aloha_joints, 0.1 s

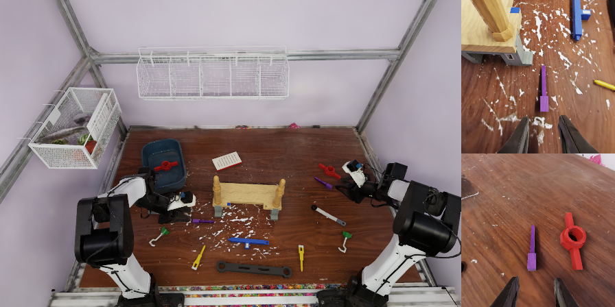R joints -28 106 57 -17 -51 -60, 391 -368 59, 59 55 -60, 68 -73 1, 35. L joints 6 98 56 -52 44 98, 272 215 61, 0 -70 -71, -100 1 0, 33. Camera -121 63 886, 63 -1 -78, -1 -100 0
[0.104, 1.709, 0.970, -0.913, 0.760, 1.709, 0.38, -0.486, 1.845, 1.000, -0.296, -0.890, -1.046, 0.39]

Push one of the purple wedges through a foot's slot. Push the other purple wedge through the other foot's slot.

[0.104, 1.709, 0.970, -0.913, 0.761, 1.709, 0.37, -0.487, 1.842, 0.999, -0.303, -0.927, -1.055, 0.38]
